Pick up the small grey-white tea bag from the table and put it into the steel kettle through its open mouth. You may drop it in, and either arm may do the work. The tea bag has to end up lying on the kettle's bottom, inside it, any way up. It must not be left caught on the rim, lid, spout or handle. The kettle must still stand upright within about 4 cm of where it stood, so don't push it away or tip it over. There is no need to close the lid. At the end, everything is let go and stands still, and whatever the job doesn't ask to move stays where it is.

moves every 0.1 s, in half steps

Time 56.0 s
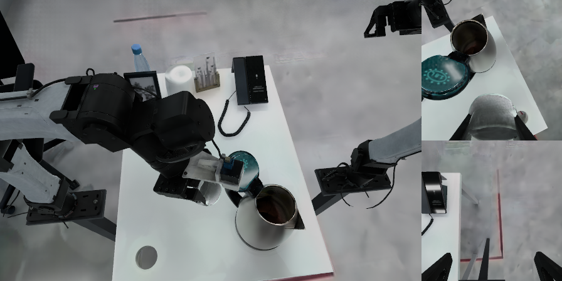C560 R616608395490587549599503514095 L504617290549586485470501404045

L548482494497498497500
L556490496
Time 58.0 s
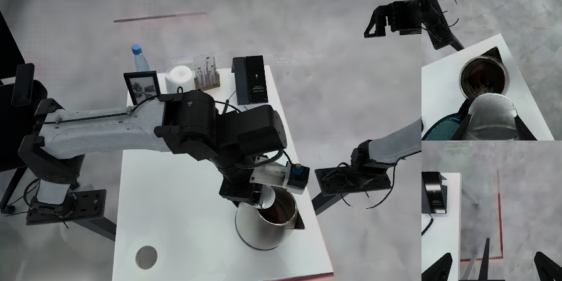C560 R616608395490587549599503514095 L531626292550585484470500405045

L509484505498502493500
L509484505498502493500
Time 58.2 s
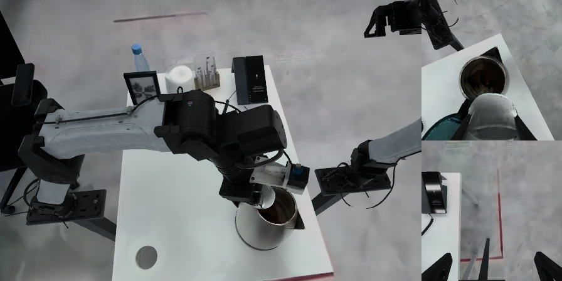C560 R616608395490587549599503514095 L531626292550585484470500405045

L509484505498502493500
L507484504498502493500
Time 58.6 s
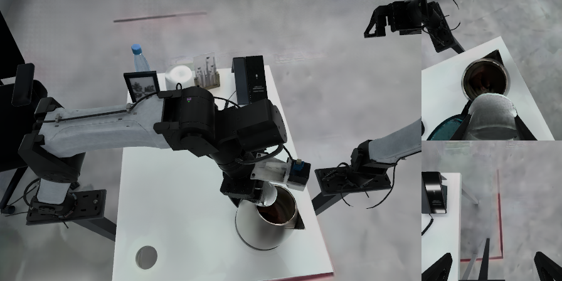C560 R616608395490587549599503514095 L531625293552584483469500405045

L502496499
hold
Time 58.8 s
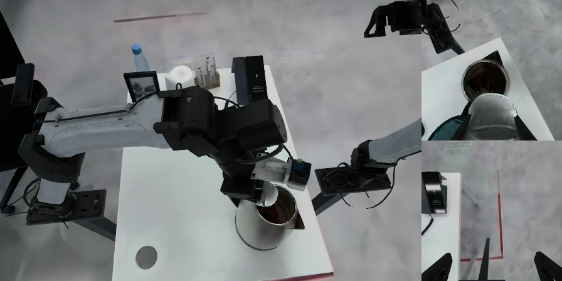C560 R616608395490587549599503514095 L532624293552583483469500405045

hold
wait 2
L519518500
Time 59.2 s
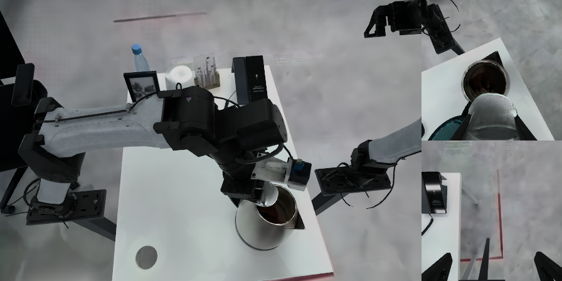C560 R616608395490587549599503514095 L532624292553583482469500405045

L537534501
L537538501
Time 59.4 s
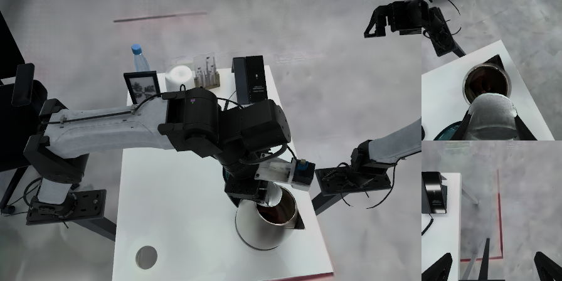C560 R616608395490587549599503514095 L535626293554583482469500405045

L535548500
L529542501
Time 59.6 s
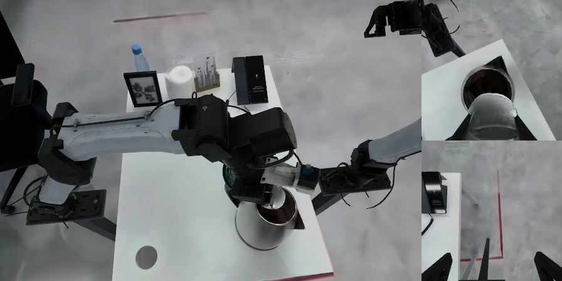C560 R616608395490587549599503514095 L537630293552583482469500405045

L530532499
L527528500
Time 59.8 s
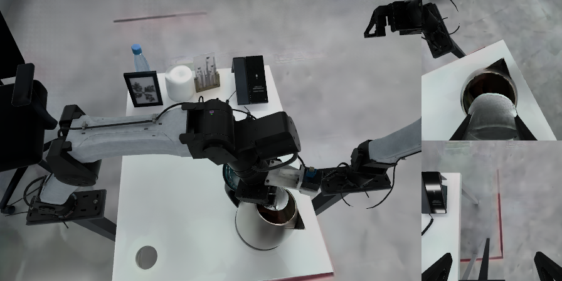C560 R616608395490587549599503514095 L539632293553583482469500405045

L521524500
L515524498
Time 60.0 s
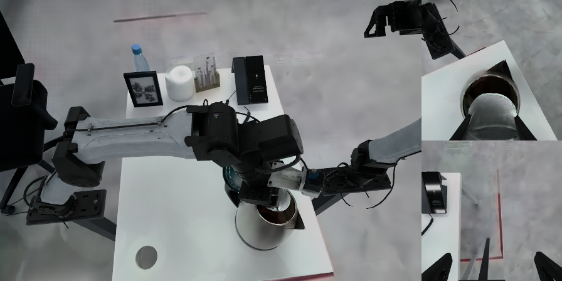C560 R616608395490587549599503514095 L541634293553583482469500405045

L511522499
L509524499
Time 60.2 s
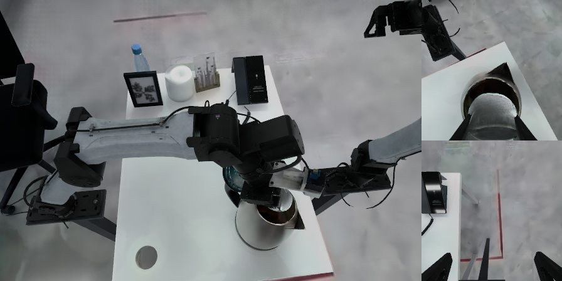C560 R616608395490587549599503514095 L542633293554582482469500405045

L504532499
L502538499
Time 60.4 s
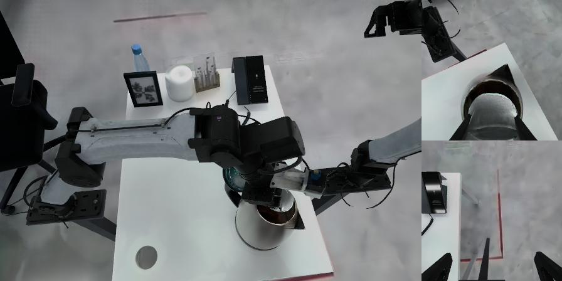C560 R616608395490587549599503514095 L543634293554582482469500405045

L501534498
L501522498
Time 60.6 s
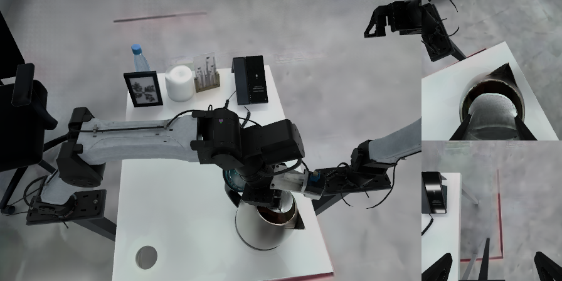C560 R616608395490587549599503514095 L543636293554582482469500405045

L498518499
L496520499
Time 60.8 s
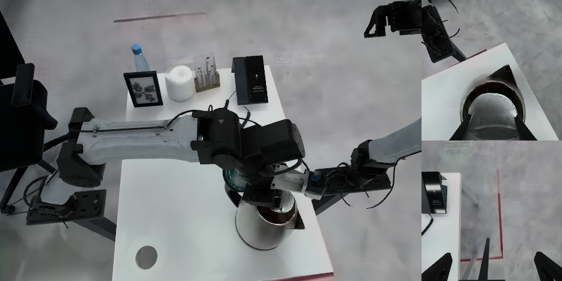C560 R616608395490587549599503514095 L543636293554582482469500405045

L494520498500500506500
L494514498
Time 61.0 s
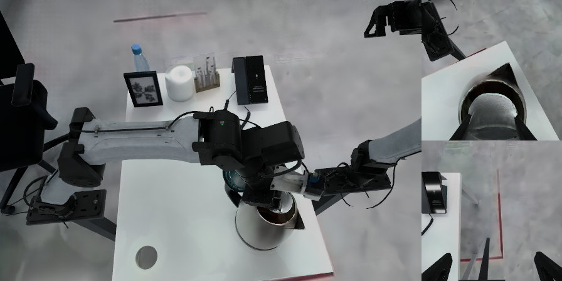C560 R616608395490587549599503514095 L543638293554583482469500405045

L496508499
L496508499
L496508499
L496508499
L496508499
L496508499
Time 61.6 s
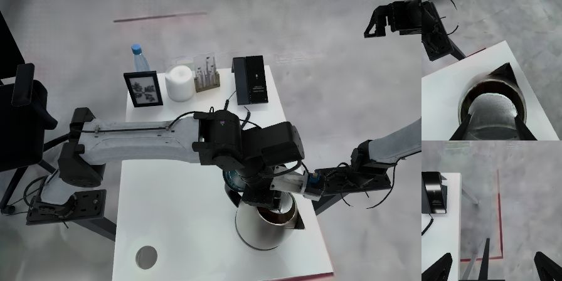C560 R616608395490587549599503514095 L543638293553583482469500405045

L496506499
L498504499
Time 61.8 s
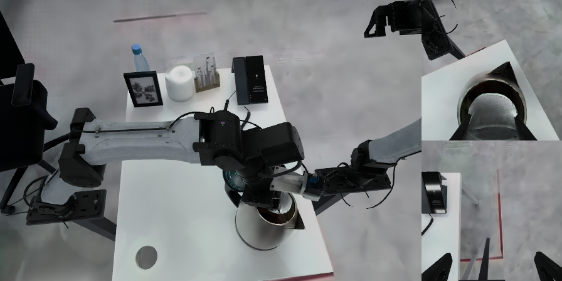C560 R616608395490587549599503514095 L543638293553583482469500405045

hold
hold
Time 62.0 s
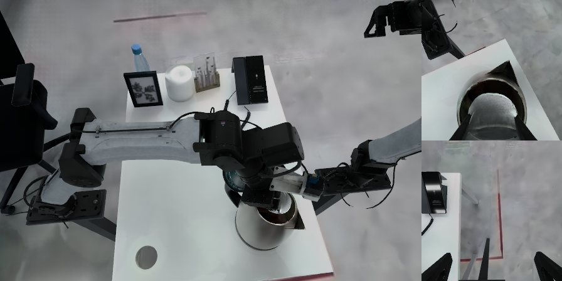C560 R616608395490587549599503514095 L542639293552583482469499405045

hold
hold
hold
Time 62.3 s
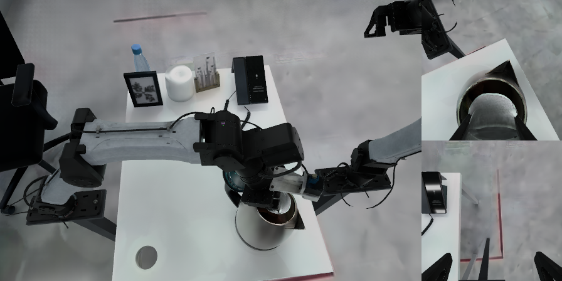C560 R616608395490587549599503514095 L542639293552584482469499405045

L500498500500498500531
L500498500500498500531
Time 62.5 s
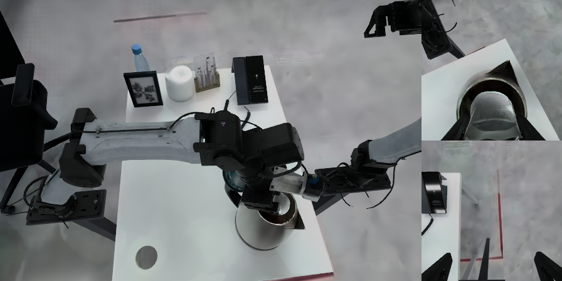C560 R616608395490587549599503514095 L542639293552584482469499405066

L500498500500498500519
hold
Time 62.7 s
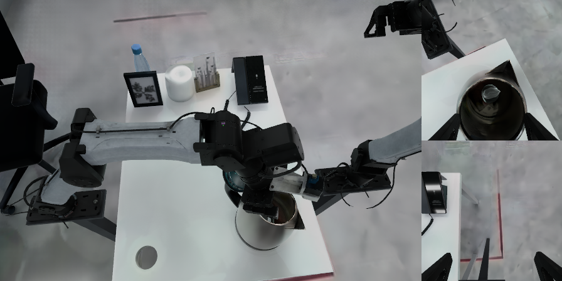C560 R616608395490587549599503514095 L542639293552584483469499405075

hold
hold
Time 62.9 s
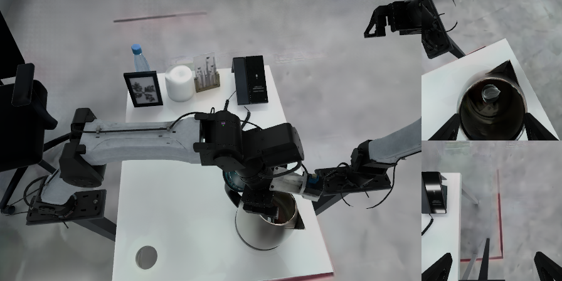C560 R616608395490587549599503514095 L542639293552584483469499405075

L493480504
L486460506
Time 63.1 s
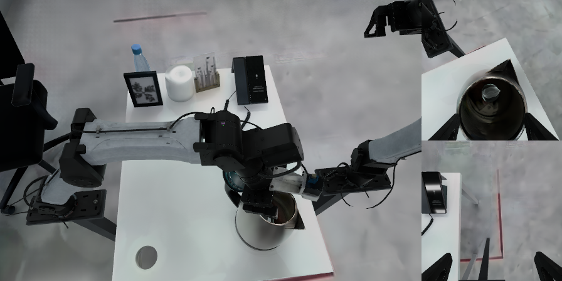C560 R616608395490587549599503514095 L542639293551584483470499405075

L472432510
L460410513
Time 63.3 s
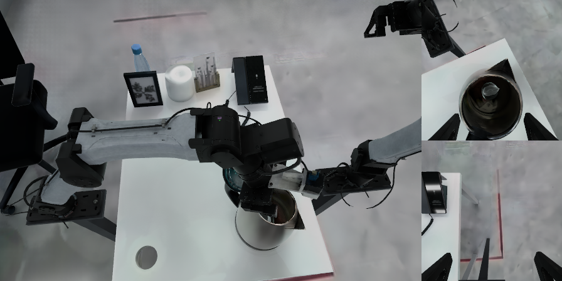C560 R616608395490587549599503514095 L541634293552584483470499405075

L444408518
L432404525
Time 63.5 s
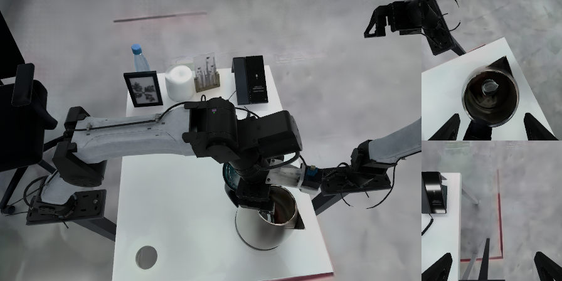C560 R616608395490587549599503514095 L539632294551585483470499405075

L430400525
L435390520499504489500
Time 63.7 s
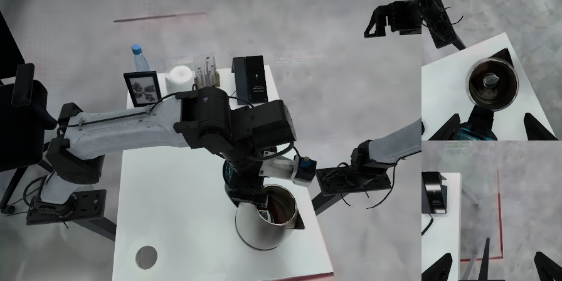C560 R616608395490587549599503514095 L534628297548586484471498404075

L451406510500506487500
L468430503499506489500
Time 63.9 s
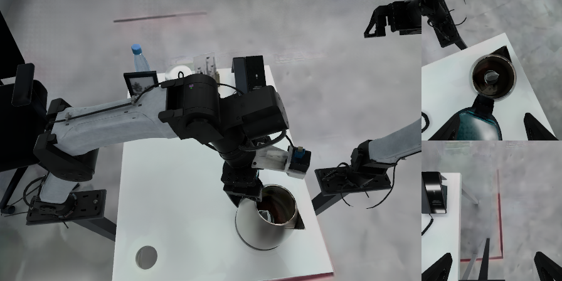C560 R616608395490587549599503514095 L531623298549586484471499404075

L480450498499506491500
L486460498499504491500
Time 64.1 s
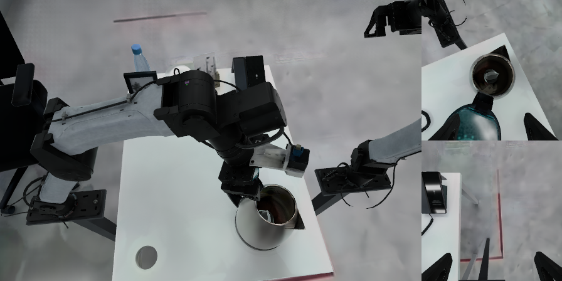C560 R616608395490587549599503514095 L530622298549586484471499404075

L488462498499504491500
L490462499499504491500
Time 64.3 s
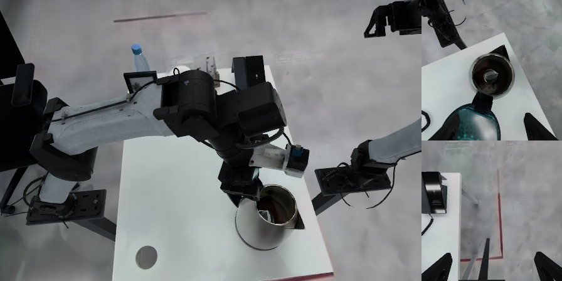C560 R616608395490587549599503514095 L530622297549586484471499404075

L492464500499504491500
L494468500499502491500
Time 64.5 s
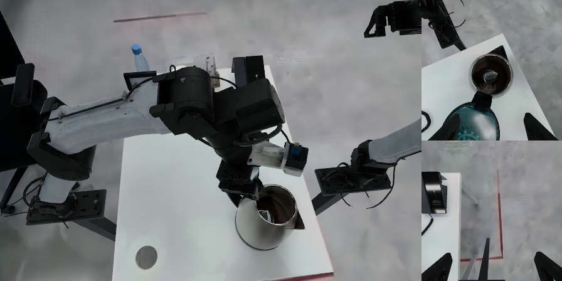C560 R616608395490587549599503514095 L529620297550585483470499405075

L496474501500502494500
L498486499
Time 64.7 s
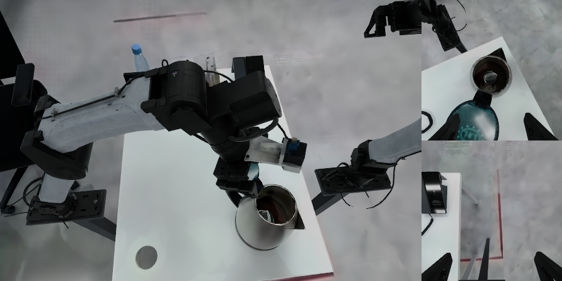C560 R616608395490587549599503514095 L528617297552583482469499405075

hold
L502510501
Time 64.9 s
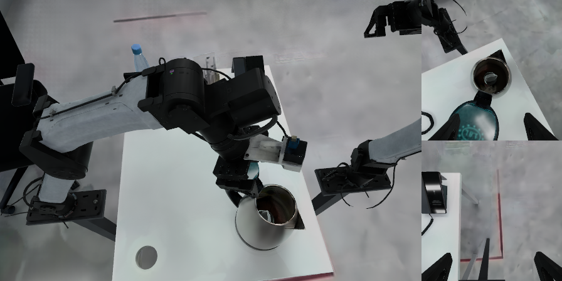C560 R616608395490587549599503514095 L528616297553583482469500405075

L502510501
L502510501
L502510501
L504510501
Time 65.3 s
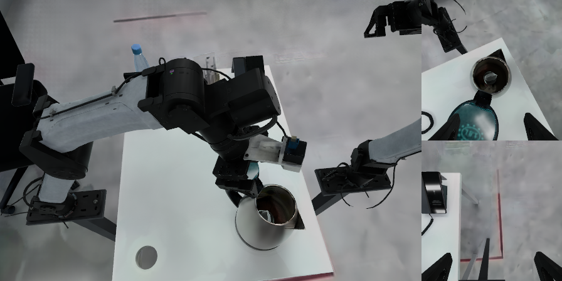C560 R616608395490587549599503514095 L528616297553583482469500405075

L504510501
L504508499
L504508501
L504508501
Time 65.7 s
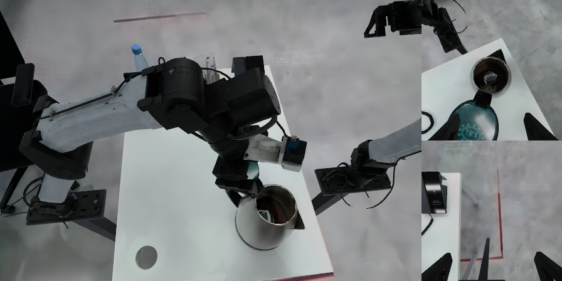C560 R616608395490587549599503514095 L528616297553583482469500405075

L504510501
L504510501
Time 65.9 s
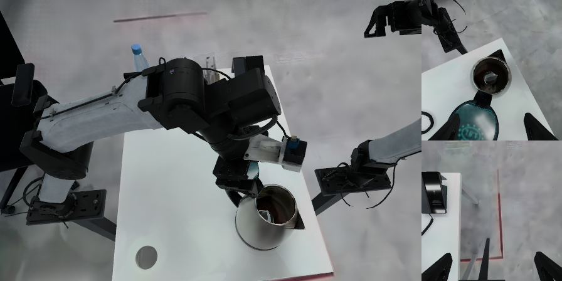C560 R616608395490587549599503514095 L528616297553583482469500405075

L502508501
L502504501
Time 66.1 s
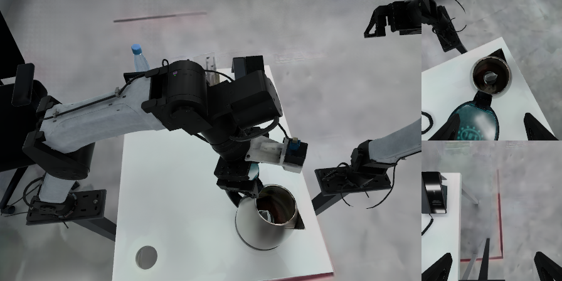C560 R616608395490587549599503514095 L529617297552583482469499405075

hold
hold
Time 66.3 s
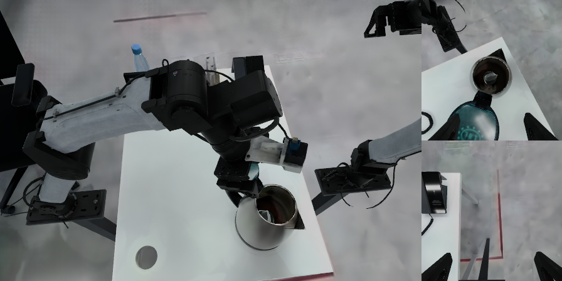C560 R616608395490587549599503514095 L529617297552583482469499405075

hold
hold
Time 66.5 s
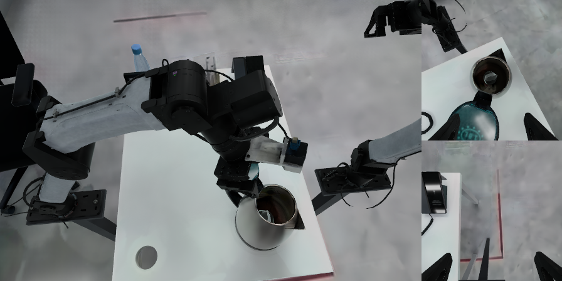C560 R616608395490587549599503514095 L529617297552583482469499405075

hold
hold
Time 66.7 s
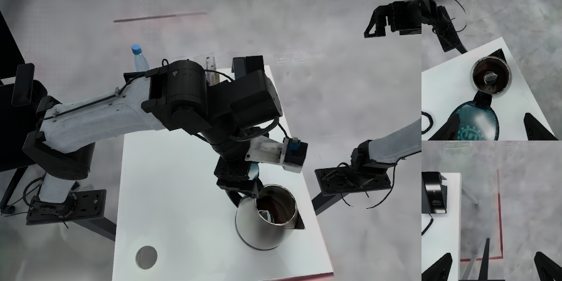C560 R616608395490587549599503514095 L529617297552583482469499405075

hold
hold
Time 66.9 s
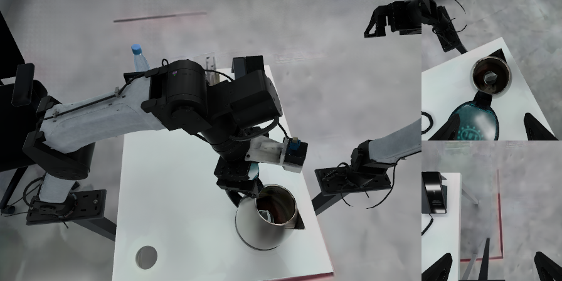C560 R616608395490587549599503514095 L529617297552583482469499405075

hold
hold
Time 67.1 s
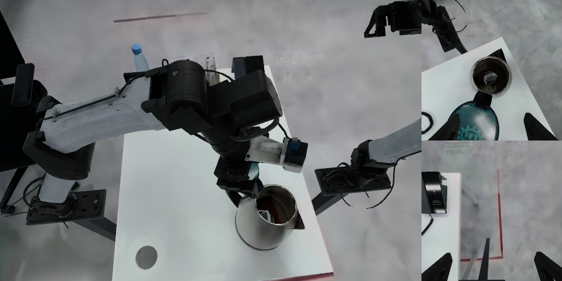C560 R616608395490587549599503514095 L529617297552583482469499405075

hold
hold
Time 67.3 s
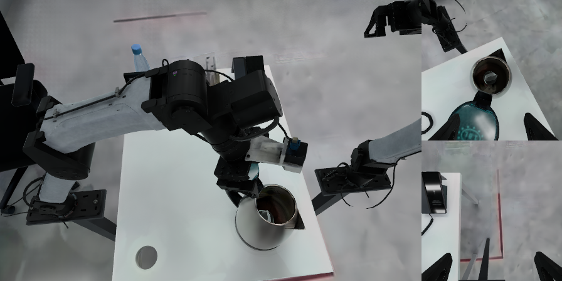C560 R616608395490587549599503514095 L529617297552583482469499405075

done
